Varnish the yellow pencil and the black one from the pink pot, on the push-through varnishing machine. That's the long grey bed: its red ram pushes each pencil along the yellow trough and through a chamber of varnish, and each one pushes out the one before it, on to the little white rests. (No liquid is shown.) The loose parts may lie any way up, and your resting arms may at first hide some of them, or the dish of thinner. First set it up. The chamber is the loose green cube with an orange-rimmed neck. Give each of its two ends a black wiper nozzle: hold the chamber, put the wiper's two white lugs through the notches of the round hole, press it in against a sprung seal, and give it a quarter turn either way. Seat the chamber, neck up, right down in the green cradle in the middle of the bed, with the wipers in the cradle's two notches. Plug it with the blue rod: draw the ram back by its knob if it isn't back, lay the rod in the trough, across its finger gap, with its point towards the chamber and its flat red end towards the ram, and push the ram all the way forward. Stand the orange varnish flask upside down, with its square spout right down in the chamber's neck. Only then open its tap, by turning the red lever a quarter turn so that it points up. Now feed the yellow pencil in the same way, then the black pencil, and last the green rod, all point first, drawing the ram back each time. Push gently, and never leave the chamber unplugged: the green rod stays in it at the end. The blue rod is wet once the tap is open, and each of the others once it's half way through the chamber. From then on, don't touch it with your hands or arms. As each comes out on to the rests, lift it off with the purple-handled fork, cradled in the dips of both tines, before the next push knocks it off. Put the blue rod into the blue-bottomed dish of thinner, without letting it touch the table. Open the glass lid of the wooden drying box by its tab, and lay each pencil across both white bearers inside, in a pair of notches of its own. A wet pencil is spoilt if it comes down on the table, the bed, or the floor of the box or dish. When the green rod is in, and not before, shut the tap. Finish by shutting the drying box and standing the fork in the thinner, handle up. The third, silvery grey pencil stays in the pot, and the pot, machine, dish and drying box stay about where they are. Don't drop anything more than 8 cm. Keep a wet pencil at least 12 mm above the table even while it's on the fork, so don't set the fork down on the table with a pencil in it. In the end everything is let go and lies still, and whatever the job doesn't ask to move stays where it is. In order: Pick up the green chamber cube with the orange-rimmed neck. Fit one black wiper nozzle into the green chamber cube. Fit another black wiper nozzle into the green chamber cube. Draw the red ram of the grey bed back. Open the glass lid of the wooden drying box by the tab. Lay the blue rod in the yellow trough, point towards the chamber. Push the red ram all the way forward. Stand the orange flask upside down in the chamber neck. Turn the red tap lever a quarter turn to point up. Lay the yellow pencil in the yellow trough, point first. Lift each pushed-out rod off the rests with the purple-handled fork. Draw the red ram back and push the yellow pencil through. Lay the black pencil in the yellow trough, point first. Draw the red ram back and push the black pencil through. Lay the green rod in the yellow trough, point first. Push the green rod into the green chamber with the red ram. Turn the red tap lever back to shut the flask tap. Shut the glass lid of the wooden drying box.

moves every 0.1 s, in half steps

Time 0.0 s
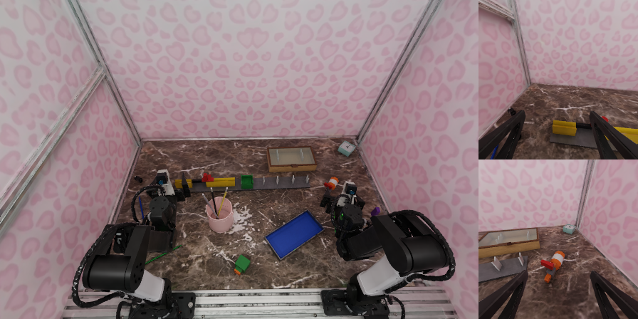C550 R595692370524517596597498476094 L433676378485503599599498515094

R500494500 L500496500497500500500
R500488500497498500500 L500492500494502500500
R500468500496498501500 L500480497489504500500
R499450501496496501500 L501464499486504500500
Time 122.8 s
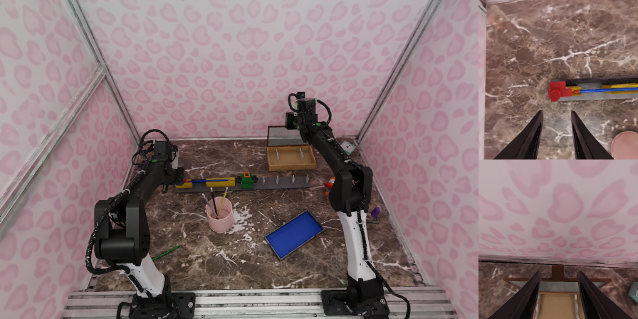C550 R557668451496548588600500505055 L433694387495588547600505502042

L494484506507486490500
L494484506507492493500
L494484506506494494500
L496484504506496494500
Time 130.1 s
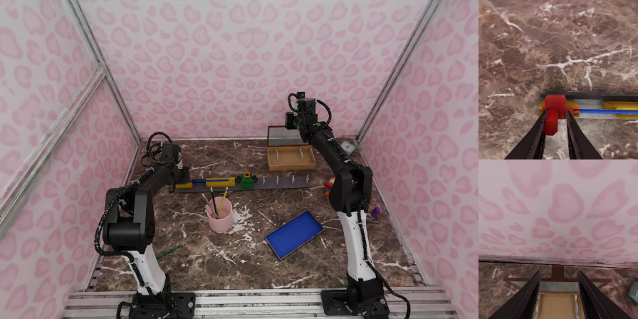C550 R557668451496548588600500505056 L436703393496587549600500507029

L530498504
L531498506
L533498504
L528498506
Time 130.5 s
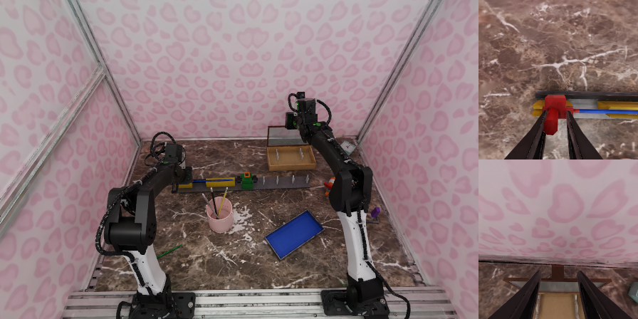C550 R557668451496548588600500505056 L439703394496587549600500507029

L528498506
L528498506
L531498506
L531498506
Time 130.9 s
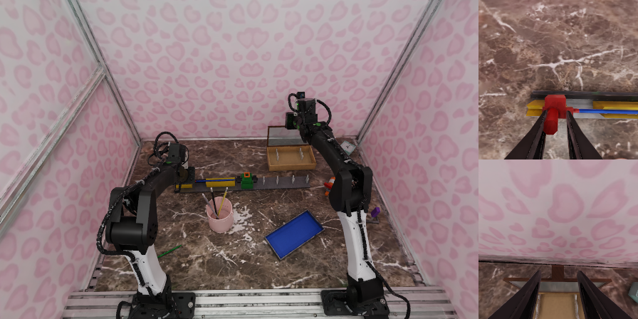C550 R557668451496548588600500505056 L441703394496587549600500508029

L531498506
L531498506
L531498506
L531498506
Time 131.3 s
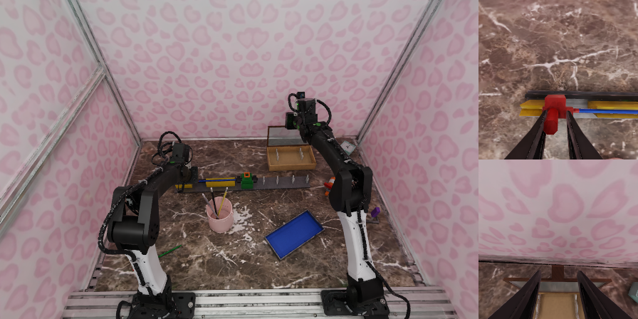C550 R557668451496548588600500505056 L445702394496587549600500507029

L531498506
L531498506
L531498506
L528498506
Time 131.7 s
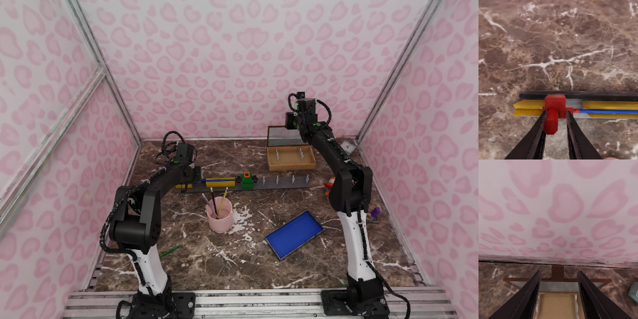C550 R557668451496548588600500505056 L447702394496587549600500507029

L528498506
L530498507
L531498506
L533498507
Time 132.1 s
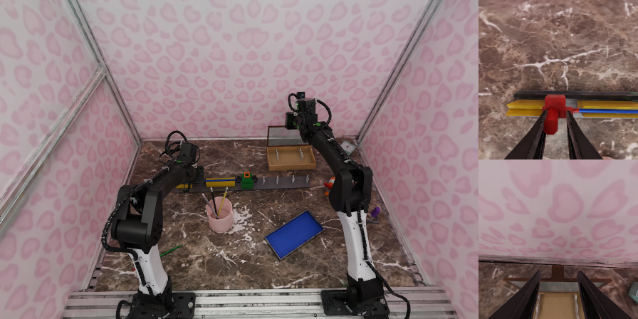C550 R557668451496548588600500505056 L450702394496587549600500507029

L531498506
L531498506
L531498506
L531498506
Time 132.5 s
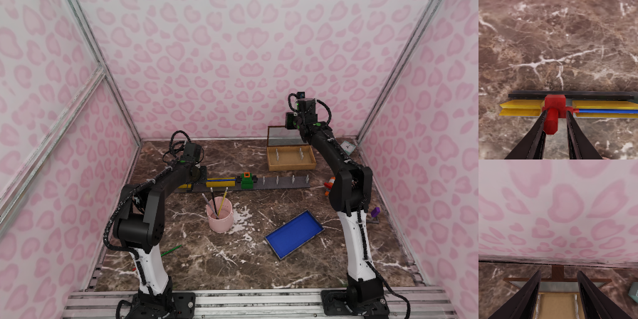C550 R557668451496548588600500505056 L453702394497587549600500507029

L531498506
L531498506
L531498506
L530498507
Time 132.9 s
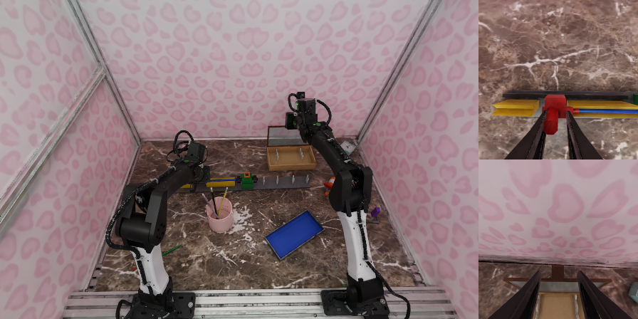C550 R557668451496548588600500505056 L456702394497587549600500507029

L530498507
L530498507
L531498506
L531498506
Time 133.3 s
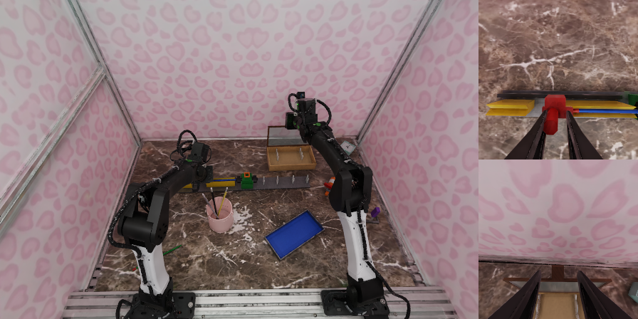C550 R557668451496548588600500505056 L459702395497587549600500507029

L531498506
L531498506
L531498506
L531498506
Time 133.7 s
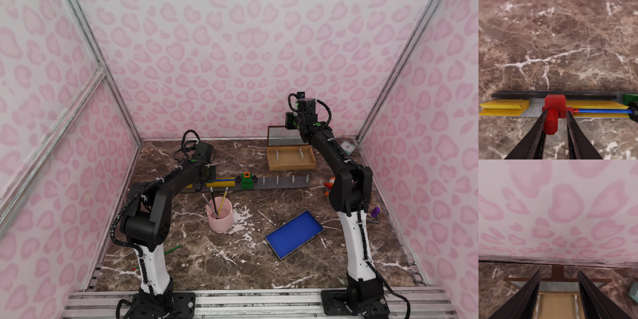C550 R557668451496548588600500505056 L462702395497587549600500507029

L531498506
L530498507
L530498507
L530498507
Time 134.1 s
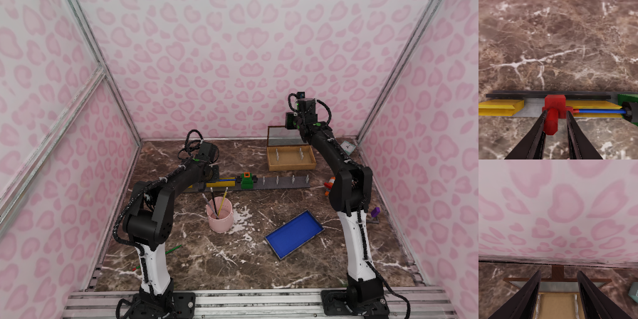C550 R557668451496548588600500505056 L465702395497587548600500507029

L531498506
L531498506
L531498506
L531498506
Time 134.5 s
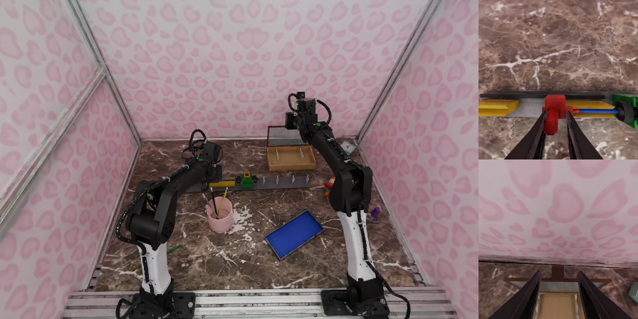C550 R557668451496548588600500505056 L468702395497587548600500507029

L530498507
L530498507
L530498504
L530498504
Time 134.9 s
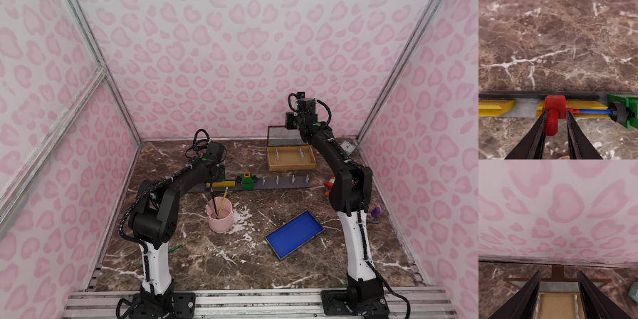C550 R557668451496548588600500505056 L471702395497587548600500507029

L530498504
L533498504
L531498506
L530498504
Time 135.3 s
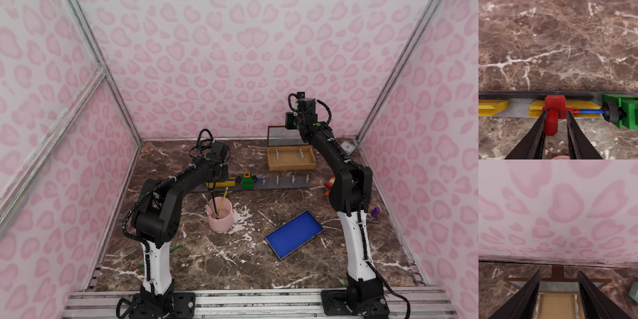C550 R557668451496548588600500505056 L474702396497587548600500507029

L530498504
L528498503
L530500504
L530500504
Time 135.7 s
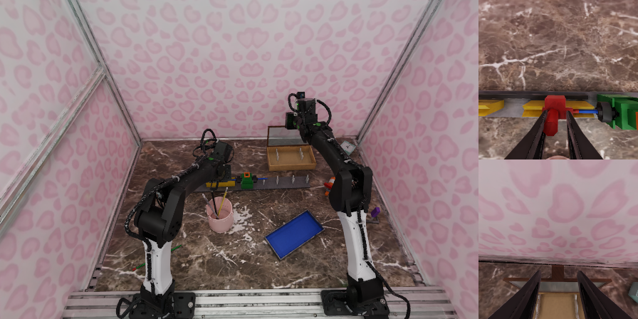C550 R557668451496548588600500505056 L477702396497587548600500507029

L530500504
L530498504
L530498504
L531500503
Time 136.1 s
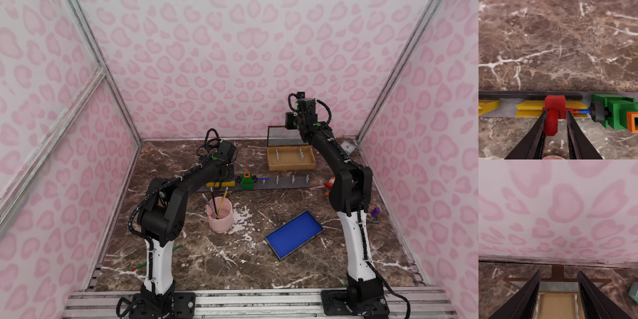C550 R557668451496548588600500505056 L480702396497588548600500507029

L525500503
L525500503
L525500503
L525500503
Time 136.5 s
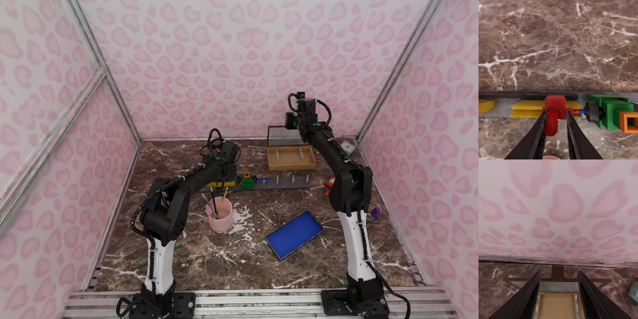C550 R557668451496548588600500505056 L482702396497587548600500507029

L523500503
L517500503
L514500503
L513500501
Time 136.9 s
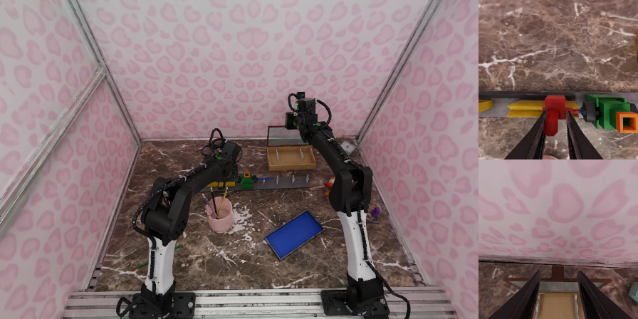C550 R557668451496548588600500505056 L483702396497587548600500507029

L513500501
L513500501
L513500501
L513500501
L513500501
L513500501
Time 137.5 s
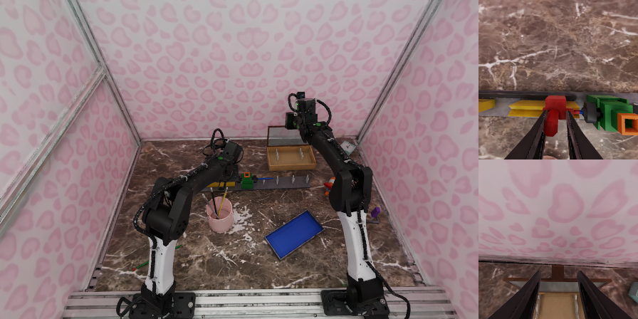C550 R557668451496548588600500505056 L483703396494587549600502508029

L513498501
L511498503
L511498503
L511498503
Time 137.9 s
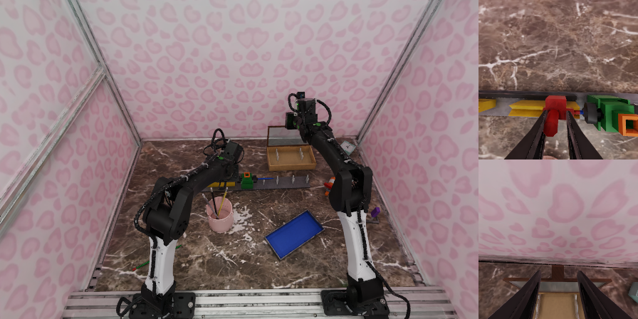C550 R557668451496548588600500505056 L483703396493587549600503508029

L511498503
L511498503
L511498503
L511498503
L511498503
L510498501
L500500500500500500500
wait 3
L497500500
L494500500
L486502500500500497500
L477502500
L465506499501502496500
L451508499
L425504493
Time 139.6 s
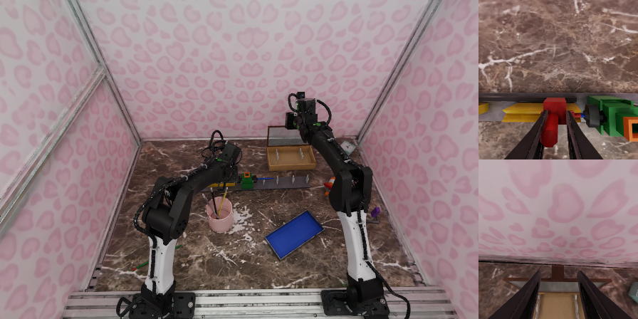C550 R557668451496548588600500505056 L483705397498587549600499505029

L404494491
L374494487
L360494484499496507500
L353492483499496510500
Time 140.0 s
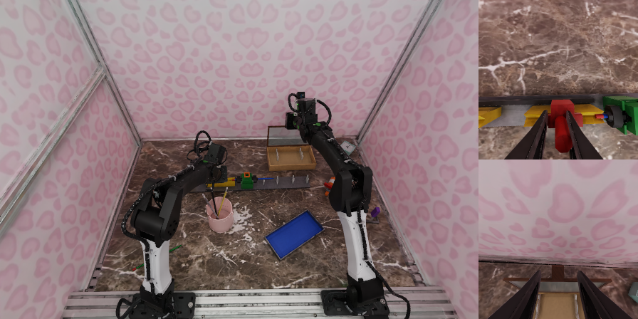C550 R557668451496548588600500505056 L472705397502587550600495504029

L349490481499496510500
L350490480497496511500
L353490477499496513500
L361488477499496513500
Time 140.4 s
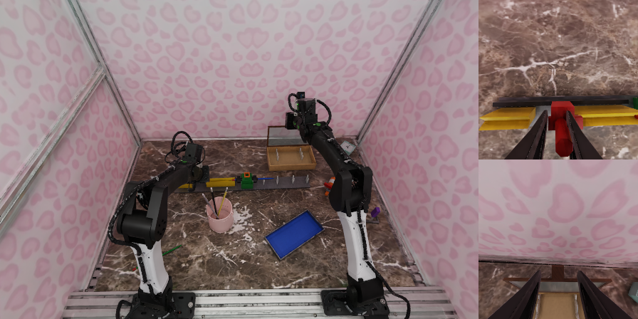C550 R557668451496548588600500505056 L456705397502587550600495505029

L368488476500496511500
L381486474499496510500
L390484474499496510500
L404482474500498511500
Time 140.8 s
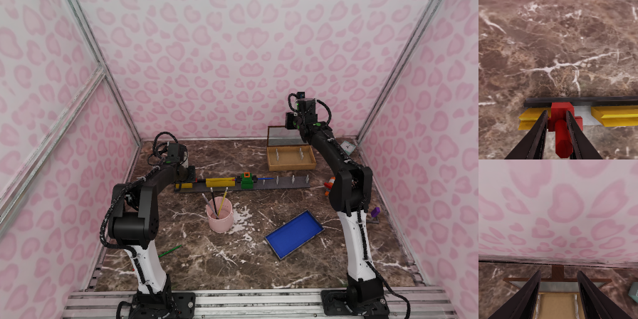C550 R557668451496548588600500505056 L441705397502587550600495505029

L415482472497498511500
L429484472497496511500
L441486472497494511500
L449486472497494511500
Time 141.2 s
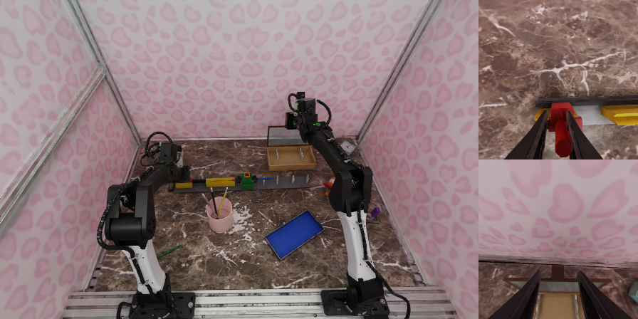C550 R557668451496548588600500505056 L437705397502586550600495503029

L452486472496492510500
L452486472497492508500
L452486472497490508500
L452486472496490510500
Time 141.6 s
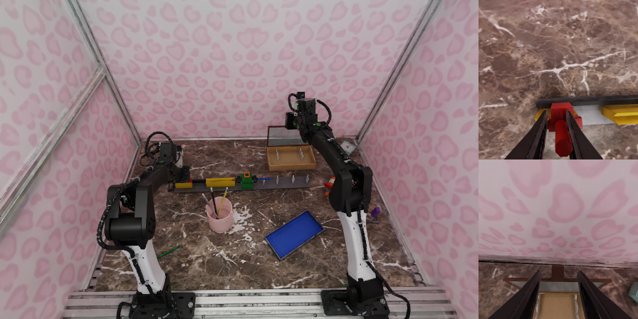C550 R557668451496548588600500505056 L437704397503586551600495502029

L452486472496490510500
L452486472496490510500
L452486472496490510500
L452486472496490510500
L452486472497490508500
L452486472497490508500
L452486472496490510500
L452486472496490510500
L452486472496490510500
L452486472496490510500
L452486472496490510500
L452486472496490510500
L459490473497492508500
L472500477496494507500
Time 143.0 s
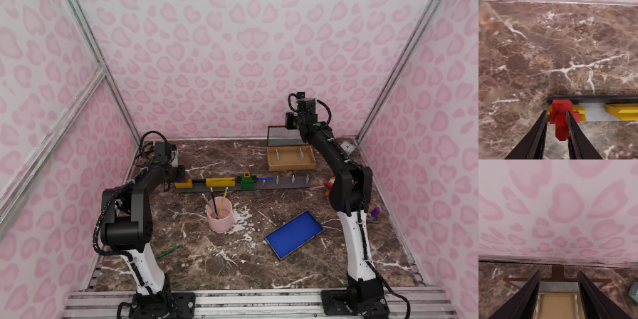C550 R557668451496548588600500505056 L432701395500585552600497505029

L489510483494498506500
L494514486493498504500
L494514486493498504500
L494514486493498504500
L496514487493498504500
L496514487493498504500
L496514487494498503500
L496514487494498503500
R514506486490502501500 L499510484493498504500
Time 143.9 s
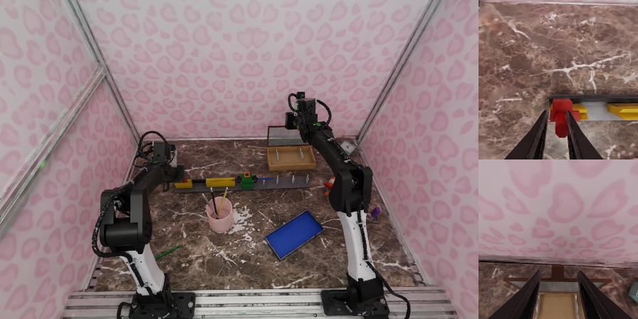C550 R557668451496548587600500505056 L431701395499585552600498505029

R528510472480504503500 L501504482493498504500
R557518432460510506500 L506486472493498504500
R576518395445514510500 L511468463493498504500
R599510364435522514500 L524448442493502501500
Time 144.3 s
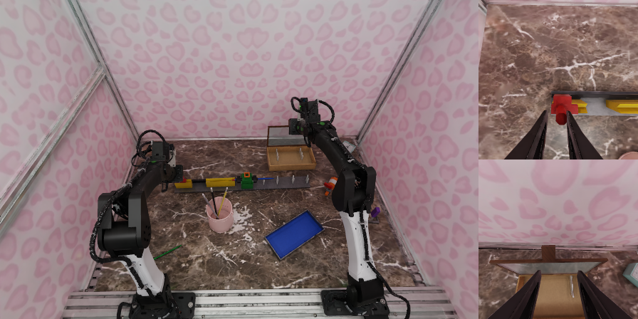C550 R564675443499565576600501500056 L431696392497586552600500506029

R608500345432526517500 L538440425489504500500
R601514340431532521500 L562440404489510497500
R591540339428534524500 L576446390487514496500
R581570343425538524500 L591450387494522494500
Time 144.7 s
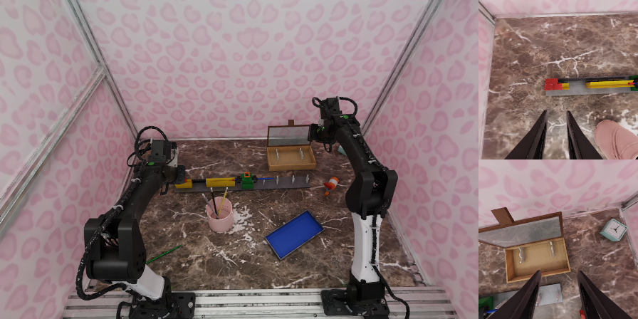C550 R581678424503585553598507482056 L439682380500584554600500500029

R576588347424542525500 L598448394503528494500
R571592356425546524500 L612446414523536492500
R568594364428550524500 L625442432538544490500
R559594381434548521500 L637466448545550489500
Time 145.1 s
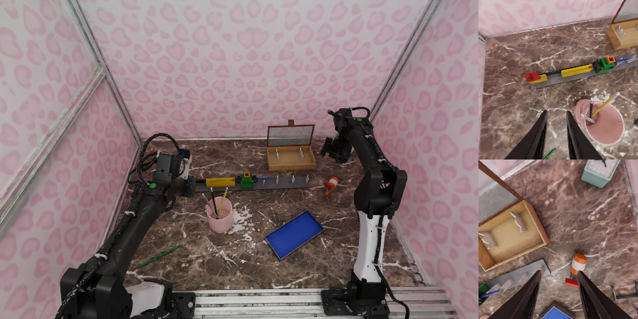C550 R594691406502597522590508458056 L456671365513575564598500481029

R550602394436544518500 L646482465550556484500
R530584417449532514500 L630522469535552487500
R516556434462522510500 L610546469524544490500
R504526453476512507500 L578542479514532492500
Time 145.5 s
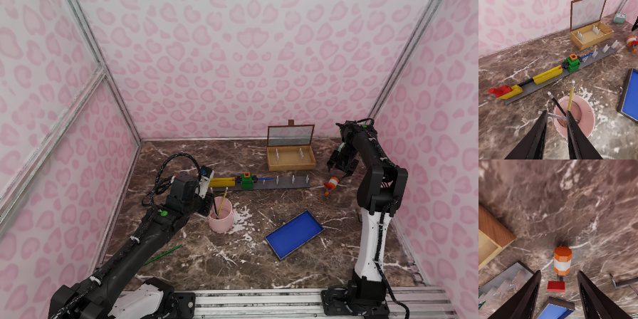C550 R601702398499600503582503442056 L474676356532565569590501457029

R499512465483506506500 L557530486508522494500
R497510469484504504500 L535508499508514494500
R497508469484504504500 L528500500506510494500
R497508472484502504500 L521502501504508496500
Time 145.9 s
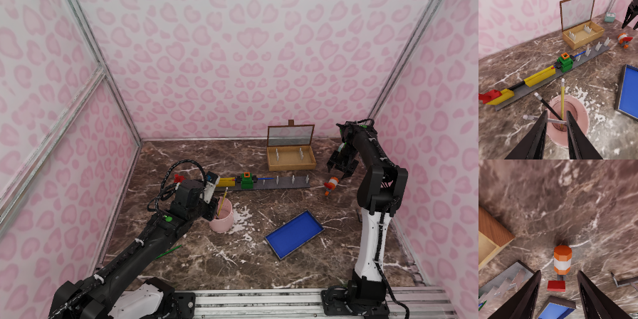C550 R601703397498600502581503442056 L477678356536563569588501453029

R497508472486502503500 L518504499501508496500
R497508475487502504500 L518506499500508497500
R499506476487502504500 L518508496500508497500
R500506475487502504500 L517508497500506497500
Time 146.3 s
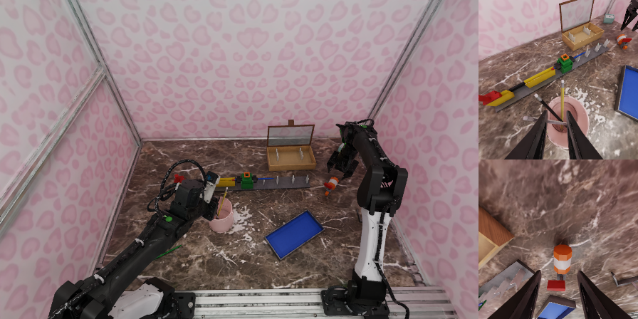C550 R601703397497600501581503441056 L477678356536562569588502452029

R497506475489502503500 L517508497500506497500
R497506475489502503500 L517506497500506497500
R497506475489502503500 L516506496500506497500
R500504477489502503500 L516508496497506497500
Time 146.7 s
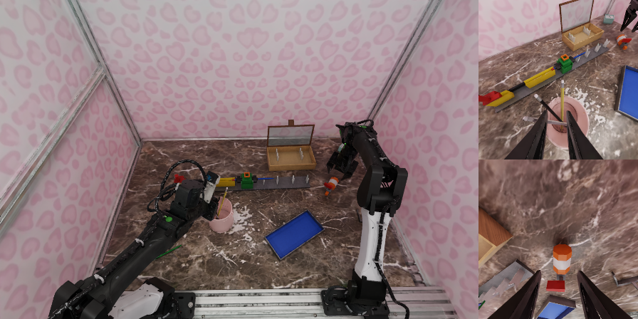C550 R601704397497600501581503441056 L477678356537562569588502452029

R499502479489502503500 L516508496497506497500
R499502479490502501500 L516508496497506497500
R499502482492502503500 L516508496497506497500
R499502484492502503500 L517508497497506497500
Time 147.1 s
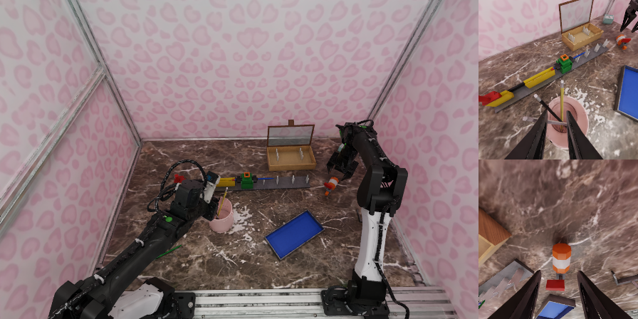C550 R601704396497600500581502441056 L477678356537562569588501452029

R499502484492500503500 L516508496499506499500
R497502483492500503500 L513508499
R499502484492500503500 L508508500
R499502484493500501500 L506508500
R499502484492500500500 L506508500
R499502484493500501500 L506508500
R500502483492502503500 L506508500
R501502484493502501500 L506508500
R499502484492500503500 L506508500
